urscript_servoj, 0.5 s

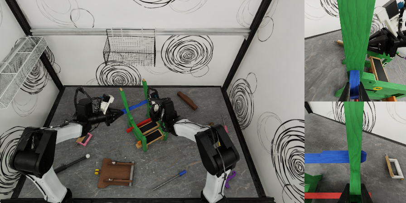R joints 26 105 61 14 -5 -3, 457 -64 134, 74 45 -50, 52 -86 0, 14. L joints -11 102 51 26 50 0, 412 101 160, 44 -86 -25, -81 -50 32, 14. Camera -125 -53 897, 64 -1 -77, -1 -100 1
servoj([0.4472, 1.8381, 1.0705, 0.2386, -0.0794, -0.0466]) # right
rq_move(217) # right
servoj([-0.1894, 1.7870, 0.8973, 0.4526, 0.8747, 0.0079]) # left
rq_move(218) # left

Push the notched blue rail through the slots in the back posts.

servoj([0.4446, 1.8381, 1.0705, 0.2387, -0.0787, -0.0465]) # right
rq_move(223) # right
servoj([-0.1919, 1.7921, 0.9037, 0.4526, 0.8747, 0.0031]) # left
rq_move(255) # left
